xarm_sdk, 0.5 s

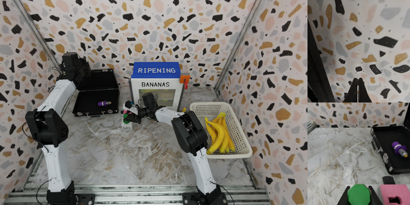R 403 92 101, -2 93 -37, 100 1 -2, 29. L 666 332 293, 95 10 -29, 29 5 96, 4. Camera -60 -57 795, 64 -2 -77, -1 -100 1
right.set_servo_cartesian([403.2, 92.5, 101.2, -177.1, -68.0, 87.8])
right.set_gripper_position(259)
left.set_servo_cartesian([666.1, 332.2, 292.6, 106.8, 0.9, 96.0])
left.set_gripper_position(39)

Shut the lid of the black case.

right.set_servo_cartesian([403.6, 93.0, 88.0, -177.9, -68.1, 88.5])
right.set_gripper_position(0)
left.set_servo_cartesian([672.1, 335.5, 265.1, 108.9, 0.2, 96.0])
left.set_gripper_position(31)
